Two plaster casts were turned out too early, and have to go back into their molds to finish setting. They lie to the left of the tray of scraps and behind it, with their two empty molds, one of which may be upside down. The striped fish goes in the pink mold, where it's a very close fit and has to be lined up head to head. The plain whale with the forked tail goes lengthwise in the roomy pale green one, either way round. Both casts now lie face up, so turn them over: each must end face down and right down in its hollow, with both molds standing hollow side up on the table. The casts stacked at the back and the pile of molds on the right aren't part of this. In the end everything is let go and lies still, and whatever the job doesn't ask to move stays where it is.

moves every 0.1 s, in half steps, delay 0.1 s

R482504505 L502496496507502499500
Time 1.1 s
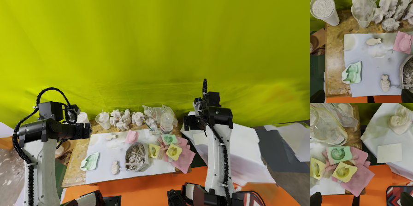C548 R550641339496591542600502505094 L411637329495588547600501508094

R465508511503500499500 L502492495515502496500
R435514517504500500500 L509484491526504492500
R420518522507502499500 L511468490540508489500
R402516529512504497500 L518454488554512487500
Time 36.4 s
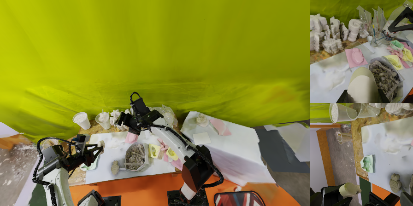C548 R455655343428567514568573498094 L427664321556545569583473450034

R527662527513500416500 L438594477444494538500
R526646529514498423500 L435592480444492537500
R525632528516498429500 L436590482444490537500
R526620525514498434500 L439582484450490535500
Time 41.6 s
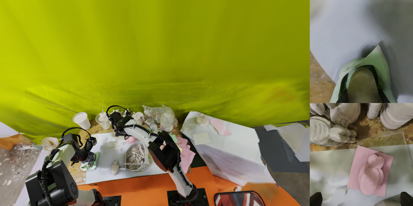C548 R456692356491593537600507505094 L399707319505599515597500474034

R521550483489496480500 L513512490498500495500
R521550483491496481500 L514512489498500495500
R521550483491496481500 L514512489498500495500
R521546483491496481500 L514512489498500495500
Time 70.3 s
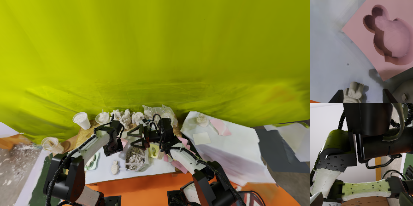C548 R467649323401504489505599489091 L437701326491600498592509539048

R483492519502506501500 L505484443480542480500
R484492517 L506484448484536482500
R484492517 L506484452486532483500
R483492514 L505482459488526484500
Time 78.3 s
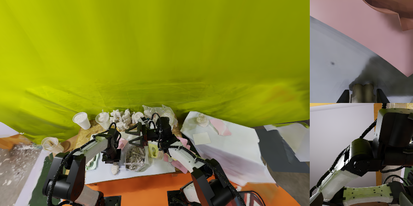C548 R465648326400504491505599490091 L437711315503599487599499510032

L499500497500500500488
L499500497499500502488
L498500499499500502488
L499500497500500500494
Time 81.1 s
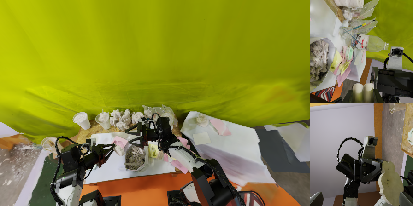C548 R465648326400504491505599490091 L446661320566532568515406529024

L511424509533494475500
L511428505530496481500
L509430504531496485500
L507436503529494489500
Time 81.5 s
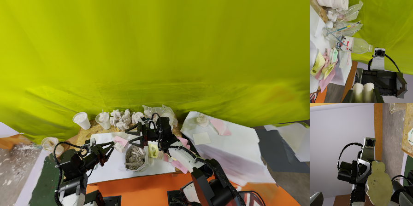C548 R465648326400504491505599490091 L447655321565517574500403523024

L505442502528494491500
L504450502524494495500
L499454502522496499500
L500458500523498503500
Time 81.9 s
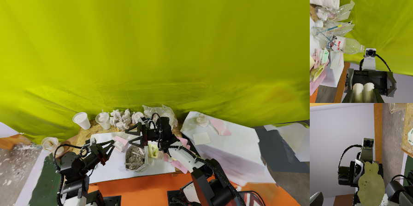C548 R465648326400504491505599490091 L448652322564510576493402519024

L501464498522498505500
L501466498521498507500
L502468496519500506500
L502468496519500506500
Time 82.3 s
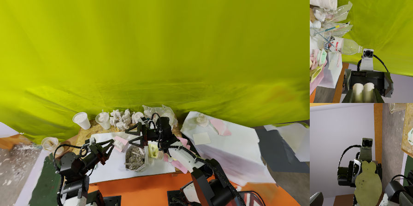C548 R465648326400504491505599490091 L447652322564509577492402519024

L502468496519500506500
L502468496519500506500
L502468495519500506500
L502468495519500506500
L502470496519500506500
L501474498517500505500
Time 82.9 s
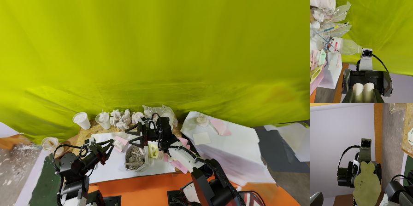C548 R465648326400504491505599490091 L447651322563508577492402517024

L501476498515500505500
L501476498515500505500
L501478498514500504500
L501480498514500504500
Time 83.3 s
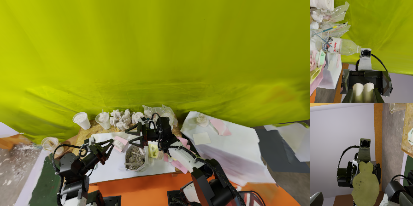C548 R465648326400504491505599490091 L447650322563508577493402516024

L502480496513500506500
L502480496513500506500
L502480496513500506500
L502480496513500506500
L502480496513500506500
L502480496513500506500
L501482498511500505500
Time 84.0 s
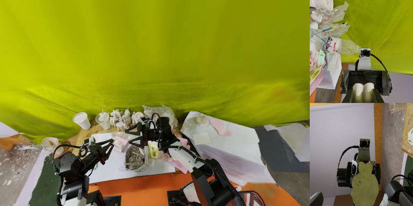C548 R465648326400504491505599490091 L448650322563507577493401515024

L502484501511500505500
L502488501509500504500
L502488501507502503500
L500490500505500502500
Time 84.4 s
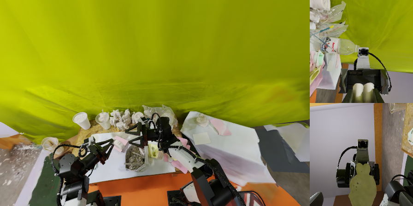C548 R465648326400504491505599490091 L448649322564506577494401513024

L500492500
L500492500
R490502493 L500498500502500501500
R479502484496498500500 L500502500500500500500
R469504477
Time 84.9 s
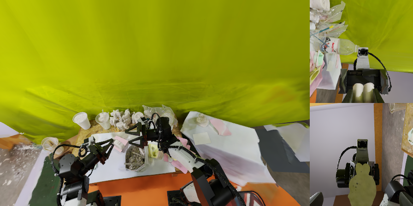C548 R464648325400504491505599490091 L448649322564506577494401512024

R470504478494500499500
R475504487496504500500
R481504494496506500500
R485504495497506501500
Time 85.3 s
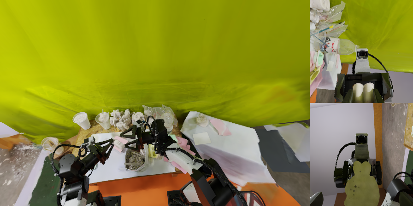C548 R459648321401504488505599487091 L448649322564506577494401512024

R485504495
R488506497
R489506495
R488506497
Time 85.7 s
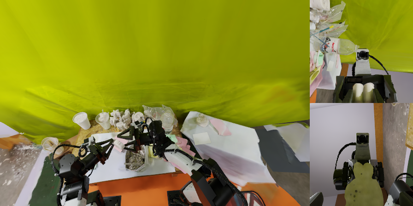C548 R457648319401504489505599487091 L448649322564506577494401513024

R491506496
R494506499
R498506504
R498506504
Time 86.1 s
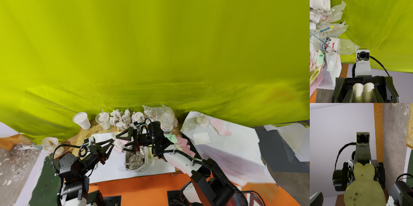C548 R455648318401504489505599487091 L448649322564506577494401513024

R499506502
R499506502
R499506502
R499506502
R499506502
R500508500
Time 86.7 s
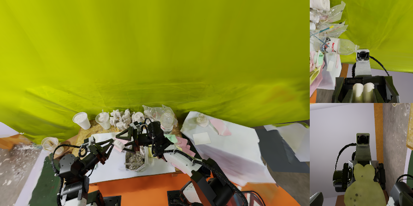C548 R455648319401503490505599487091 L448649322564506577494401512024

R500510500
R500512500
R500514500
R501514498
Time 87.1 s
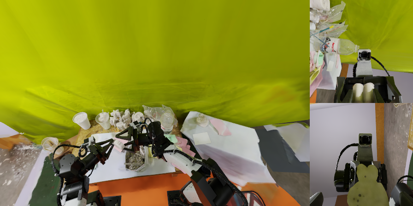C548 R455647319400502491504599488091 L448649322564506577494401512024

R501514498
R501514498
R501514498
R503514499
R502514501
R500510500
R500508500
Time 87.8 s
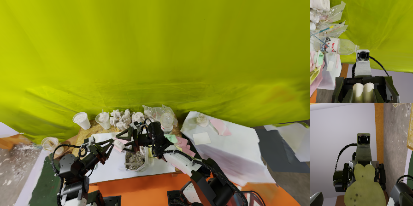C548 R455648319400503491504599487091 L448649322564506577494401512024

R500506500
R500506500
R500506500
R500506500
R500506500
R500506500498500499492 L500500500500500500490
R500506500498500499492
R500504500498500499484
R500500500500500500484
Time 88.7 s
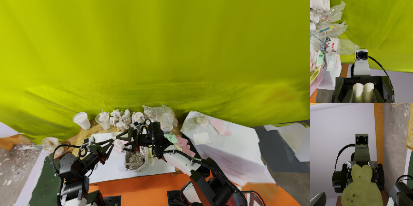C548 R455649319400503491505599486082 L448649322564506577494401512024

R500500500500500500484
R500500500500500500484
R500500500500500500484
R500500500500500500484
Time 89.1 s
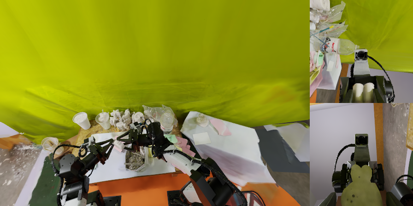C548 R455649319400503491505599486057 L448649322564506577494401512024

R500500500500500500484
R500500500500500500484
R500498500500500500484
R500498500500500500492
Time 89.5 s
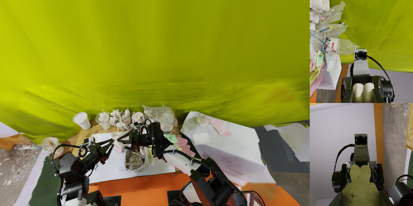C548 R455649319401504491505599486043 L448649322564505577494401512024

R500498500500500500492
R500498500500500500492 L500500500500500500533
L500500500500500500533
L500500500500500500522
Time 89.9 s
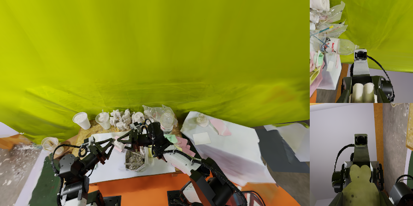C548 R455649319401504491505599486043 L448649322564505577494401512045

hold
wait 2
R511500516 L495500491
R520504533503500499490 L490498483
R520514544511496494490 L485500474
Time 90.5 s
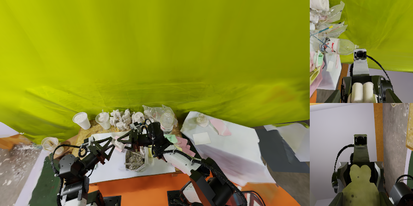C548 R455649319400504491505599486043 L448648321563505577494401511056

R516520547522494490490 L484506467494504499500
R501522533537486486490 L491510465490508498500
R492526518546482481490 L498508466490510498500
R486540516553480475490 L508502473493512497500
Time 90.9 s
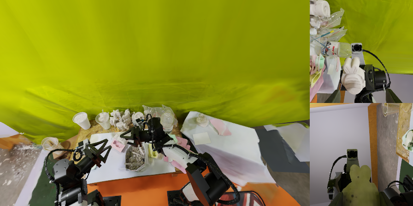C548 R456654327401511493511599493043 L443648318560505580495401510056

R485554515557478471490 L512494479496510498500
R482566516563478467490 L512492483496510498500
R481574518566480464490 L510490487498508499500
R479576517570478461490 L507490490498506499500
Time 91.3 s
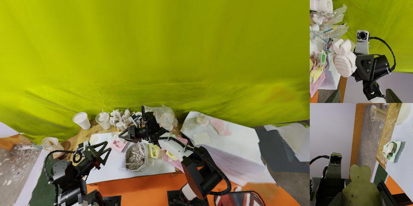C548 R453661331404527490525595521043 L443649316562506578495401511056

R478576519570478461490 L506490492
R481572524572480462490 L506490492
R482572527572480462490 L506490492
R481568529572480462490 L505490494
